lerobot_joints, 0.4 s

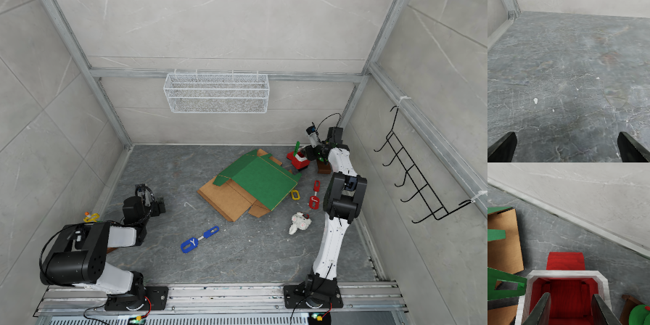R joints -15 133 116 -31 -30 -31, 599 -373 122, 68 34 -66, 46 -89 2, 37. L joints 4 87 18 41 -3 -1, 361 339 56, 88 11 -47, 13 -99 0, 94. Camera -124 -42 876, 65 -2 -76, -1 -100 2
{"right_j1.pos": -14.7, "right_j2.pos": 133.2, "right_j3.pos": 115.8, "right_j4.pos": -31.3, "right_j5.pos": -29.9, "right_j6.pos": -31.1, "right_grip.pos": 40, "left_j1.pos": 4.3, "left_j2.pos": 86.7, "left_j3.pos": 17.6, "left_j4.pos": 41.3, "left_j5.pos": -2.9, "left_j6.pos": -1.2, "left_grip.pos": 100}

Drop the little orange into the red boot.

{"right_j1.pos": -14.6, "right_j2.pos": 133.6, "right_j3.pos": 114.4, "right_j4.pos": -30.9, "right_j5.pos": -29.2, "right_j6.pos": -30.9, "right_grip.pos": 40, "left_j1.pos": 4.3, "left_j2.pos": 86.7, "left_j3.pos": 17.6, "left_j4.pos": 41.3, "left_j5.pos": -2.9, "left_j6.pos": -1.2, "left_grip.pos": 100}
